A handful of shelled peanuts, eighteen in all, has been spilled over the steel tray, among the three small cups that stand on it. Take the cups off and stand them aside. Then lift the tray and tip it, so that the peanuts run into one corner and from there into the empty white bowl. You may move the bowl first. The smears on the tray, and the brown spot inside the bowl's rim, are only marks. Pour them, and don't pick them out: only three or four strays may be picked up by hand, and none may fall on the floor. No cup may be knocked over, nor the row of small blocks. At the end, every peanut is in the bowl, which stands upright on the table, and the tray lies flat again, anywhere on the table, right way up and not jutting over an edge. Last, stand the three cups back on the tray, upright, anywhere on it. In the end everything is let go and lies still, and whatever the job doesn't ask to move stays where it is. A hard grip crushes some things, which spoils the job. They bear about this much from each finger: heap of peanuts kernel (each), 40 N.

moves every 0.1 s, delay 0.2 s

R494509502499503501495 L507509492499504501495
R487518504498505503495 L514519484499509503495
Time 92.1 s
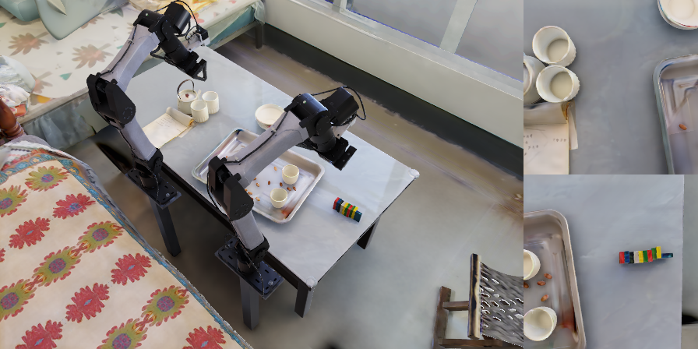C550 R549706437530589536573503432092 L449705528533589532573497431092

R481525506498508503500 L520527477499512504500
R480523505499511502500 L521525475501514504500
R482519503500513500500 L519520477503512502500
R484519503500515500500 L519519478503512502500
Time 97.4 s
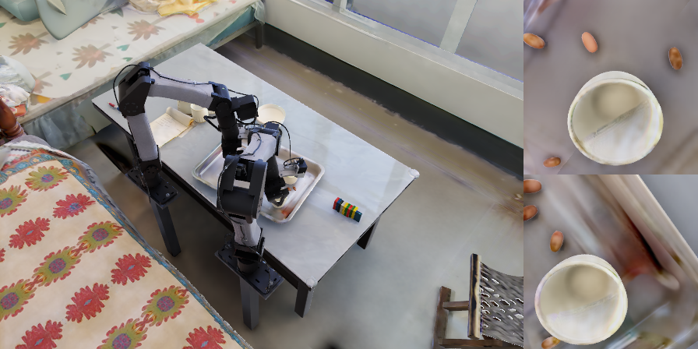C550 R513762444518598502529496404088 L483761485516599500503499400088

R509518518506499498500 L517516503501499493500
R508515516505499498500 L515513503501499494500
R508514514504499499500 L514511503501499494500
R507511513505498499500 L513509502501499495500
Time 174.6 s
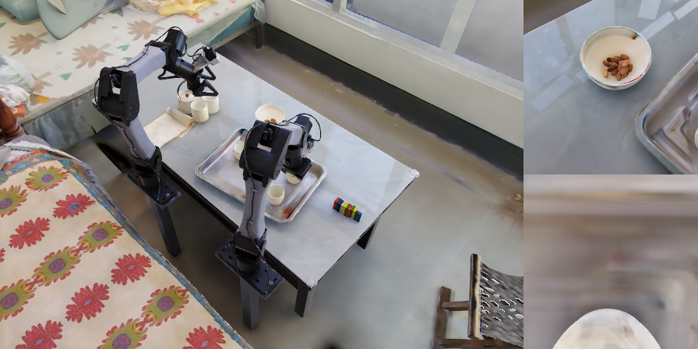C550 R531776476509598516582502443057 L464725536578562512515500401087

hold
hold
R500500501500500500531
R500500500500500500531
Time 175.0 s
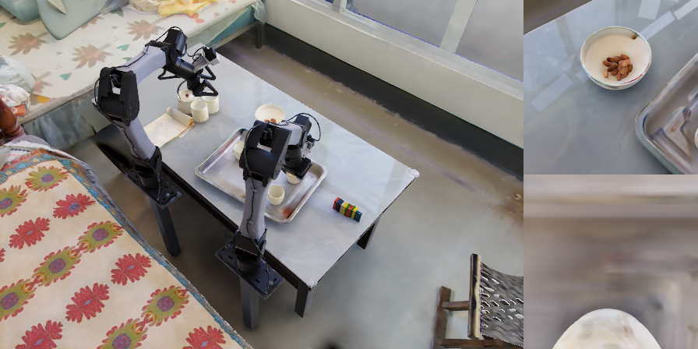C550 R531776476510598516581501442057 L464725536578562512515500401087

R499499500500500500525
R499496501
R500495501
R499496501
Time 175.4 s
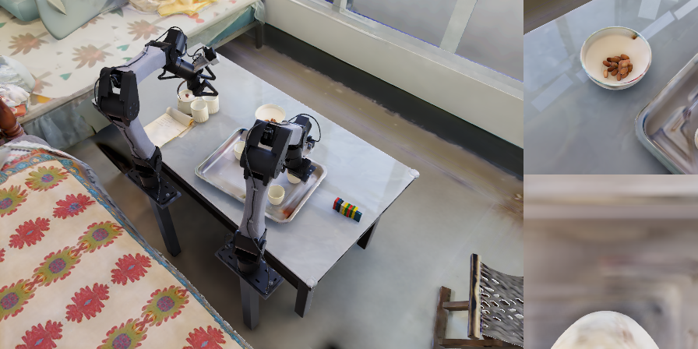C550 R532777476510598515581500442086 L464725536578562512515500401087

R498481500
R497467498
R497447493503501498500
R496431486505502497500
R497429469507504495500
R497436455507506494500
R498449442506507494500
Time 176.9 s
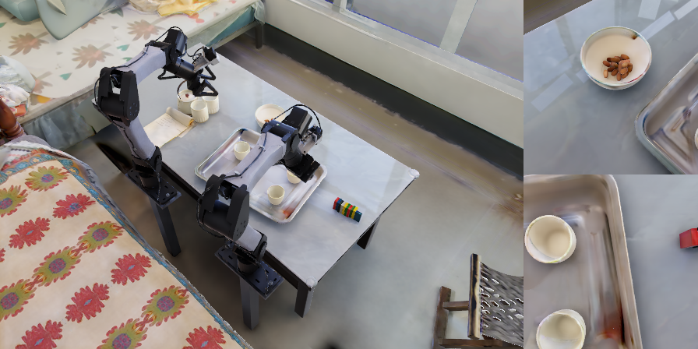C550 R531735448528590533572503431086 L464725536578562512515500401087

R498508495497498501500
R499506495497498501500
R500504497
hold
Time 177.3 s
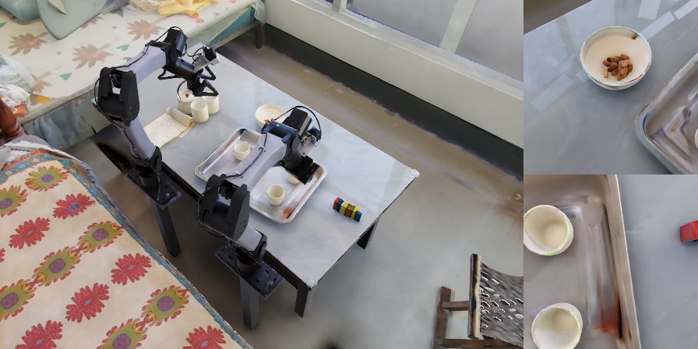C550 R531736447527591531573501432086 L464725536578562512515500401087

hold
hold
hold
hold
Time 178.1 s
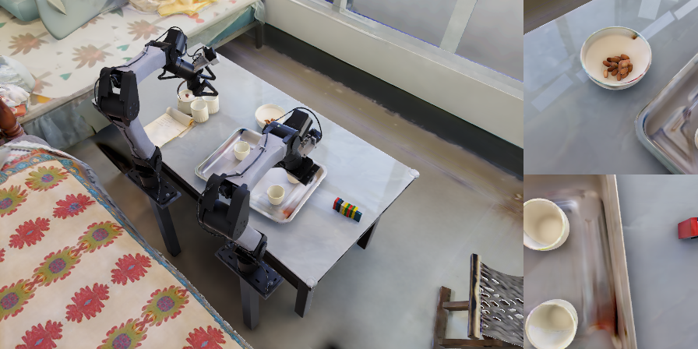C550 R531737447527592530574500432086 L464725536578562512515500401087

hold
hold
hold
hold
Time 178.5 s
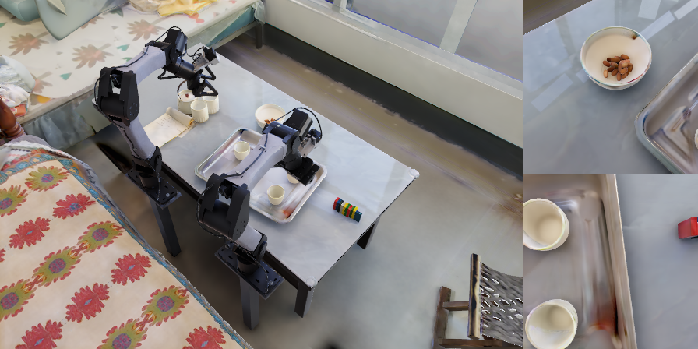C550 R531737447527592530574500432086 L464725536578562512515500401087

hold
hold
hold
hold
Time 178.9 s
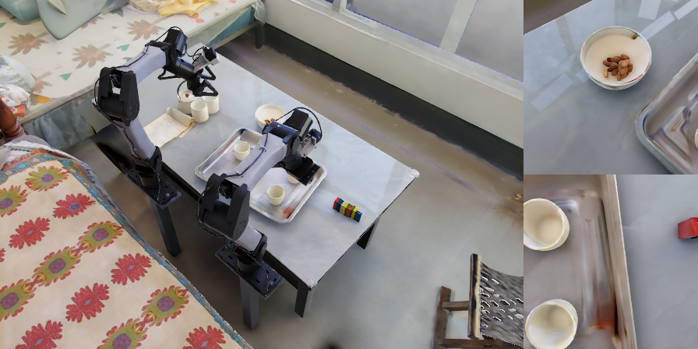C550 R531737447527592530574500432086 L464725536578562512515500401087

done
